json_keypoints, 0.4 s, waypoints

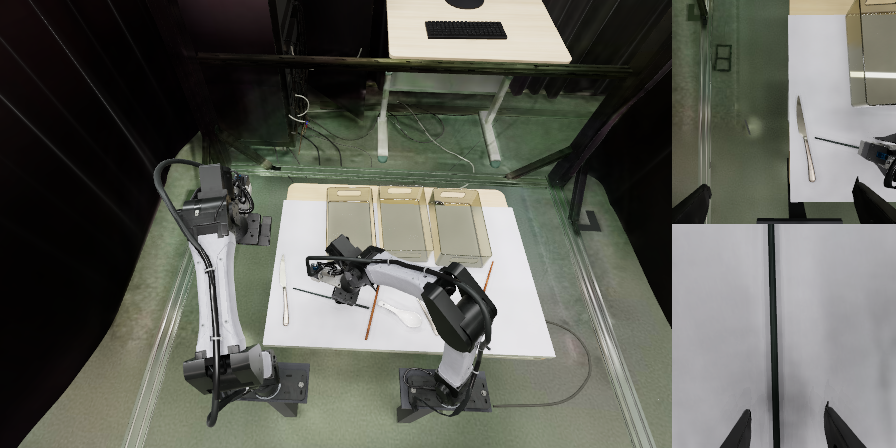R 244 49 39, 8 27 -96, 97 -25 2, 47. L 272 274 305, 46 1 -89, -2 -100 -2, 92. Camera -154 48 981, 56 2 -83, 4 -100 0
{"right": {"points": [233.7, 17.0, 154.2, 211.6, 57.5, 38.5, 276.3, 40.5, 39.5]}, "left": {"points": [217.4, 273.2, 412.0, 271.2, 218.4, 304.1, 272.9, 330.2, 306.2]}}

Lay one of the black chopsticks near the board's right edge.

{"right": {"points": [231.4, 19.2, 128.1, 207.5, 60.6, 13.2, 271.5, 44.9, 13.1]}}
